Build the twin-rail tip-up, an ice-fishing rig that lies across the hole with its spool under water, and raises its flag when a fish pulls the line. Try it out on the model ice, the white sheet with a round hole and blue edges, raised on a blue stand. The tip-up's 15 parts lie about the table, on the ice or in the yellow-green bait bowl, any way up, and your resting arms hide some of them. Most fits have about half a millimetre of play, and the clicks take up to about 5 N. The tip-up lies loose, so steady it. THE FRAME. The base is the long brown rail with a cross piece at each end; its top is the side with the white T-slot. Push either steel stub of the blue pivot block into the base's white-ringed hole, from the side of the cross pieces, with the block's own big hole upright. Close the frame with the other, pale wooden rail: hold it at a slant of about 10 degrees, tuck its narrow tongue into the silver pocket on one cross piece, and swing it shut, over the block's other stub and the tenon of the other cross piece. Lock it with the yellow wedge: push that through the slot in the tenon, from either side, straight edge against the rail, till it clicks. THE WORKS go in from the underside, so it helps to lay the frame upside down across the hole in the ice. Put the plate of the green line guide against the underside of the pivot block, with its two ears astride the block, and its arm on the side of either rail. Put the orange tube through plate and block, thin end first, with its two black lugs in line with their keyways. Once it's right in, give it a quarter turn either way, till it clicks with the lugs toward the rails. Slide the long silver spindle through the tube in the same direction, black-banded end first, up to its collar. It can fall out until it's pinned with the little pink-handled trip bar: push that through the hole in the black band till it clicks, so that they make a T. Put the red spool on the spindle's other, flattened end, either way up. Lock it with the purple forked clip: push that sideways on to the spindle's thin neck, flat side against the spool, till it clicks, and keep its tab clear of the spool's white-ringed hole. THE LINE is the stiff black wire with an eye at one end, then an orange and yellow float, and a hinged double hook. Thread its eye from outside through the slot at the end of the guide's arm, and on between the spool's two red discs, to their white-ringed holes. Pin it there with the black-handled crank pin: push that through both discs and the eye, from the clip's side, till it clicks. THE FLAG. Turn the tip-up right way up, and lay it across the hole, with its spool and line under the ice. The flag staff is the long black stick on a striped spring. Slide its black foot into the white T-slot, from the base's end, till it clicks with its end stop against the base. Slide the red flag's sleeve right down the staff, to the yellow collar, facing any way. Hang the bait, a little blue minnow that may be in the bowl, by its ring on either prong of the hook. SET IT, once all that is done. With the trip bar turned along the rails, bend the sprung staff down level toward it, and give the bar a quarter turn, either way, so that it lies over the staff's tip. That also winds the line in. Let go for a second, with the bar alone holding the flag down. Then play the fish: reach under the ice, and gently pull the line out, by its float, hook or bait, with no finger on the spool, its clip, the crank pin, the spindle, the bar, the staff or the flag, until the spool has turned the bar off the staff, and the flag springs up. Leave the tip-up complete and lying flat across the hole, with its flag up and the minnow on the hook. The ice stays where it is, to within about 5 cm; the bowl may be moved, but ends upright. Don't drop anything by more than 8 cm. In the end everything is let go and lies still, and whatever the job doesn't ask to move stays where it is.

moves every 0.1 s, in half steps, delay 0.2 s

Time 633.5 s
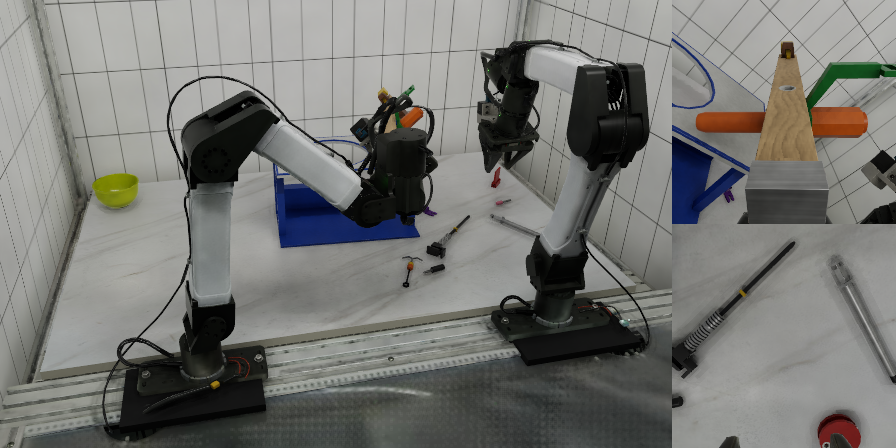C529 R582627538496598521596498527040 L529603511504500600570429497024

R511526552490476492500
R514532548488474491500
R520536550484472488500
R519530543486478489500
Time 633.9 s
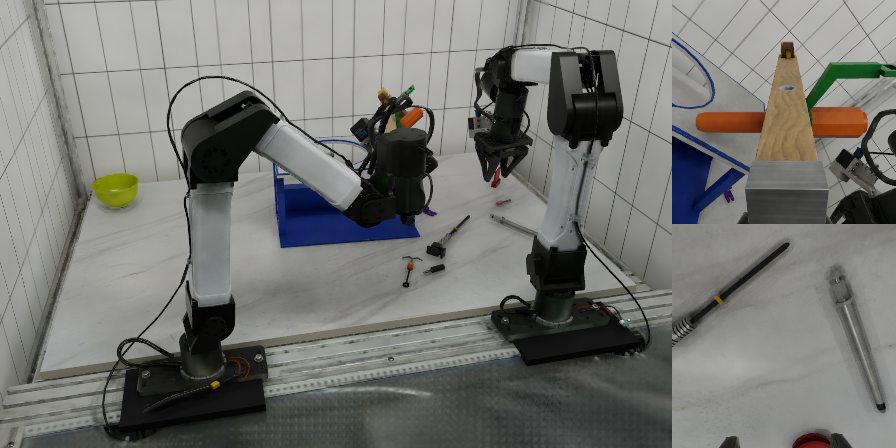C529 R583635546499599511592497538040 L529603511504500600570429497024

R523542542480476487500
R526546541479472485500
R525532536484478488500
R526540532480478487500
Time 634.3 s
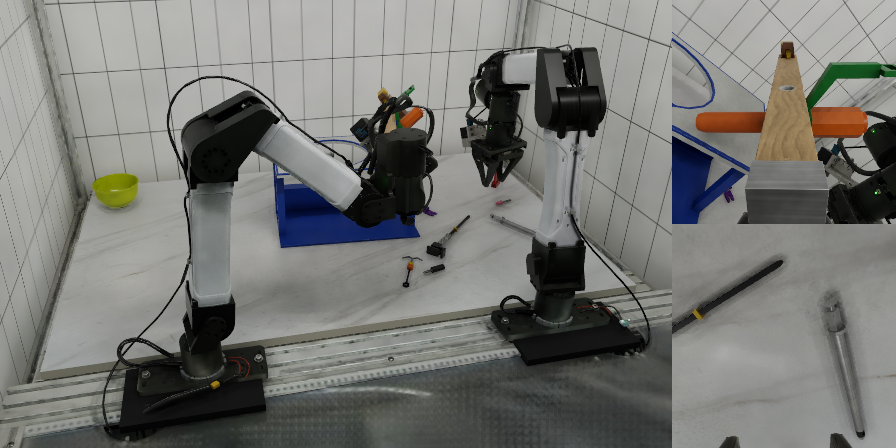C529 R585641553501600503588497547040 L529603511504500600570429497024

R525536524478478487500
R524532528480480487500
R524534520480482487500
R524528510480484489500
